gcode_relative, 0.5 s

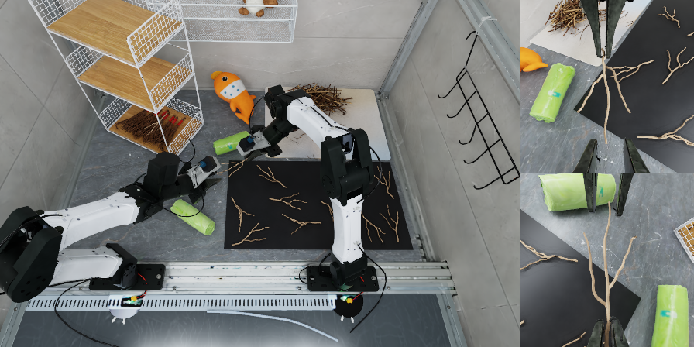R 333 -32 134, -23 63 -74, 80 55 22, 5. L 263 68 130, 52 -70 -49, -85 -49 -20, 22. Camera -173 -47 891, 51 -2 -86, 0 -100 3

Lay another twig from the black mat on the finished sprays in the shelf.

T1 G91 G1 X0.0 Y0.0 Z0.0 A0.0 B0.0 C0.0 S0.0
T2 G91 G1 X0.5 Y-0.4 Z0.5 A-0.2 B0.1 C0.2 S22.9
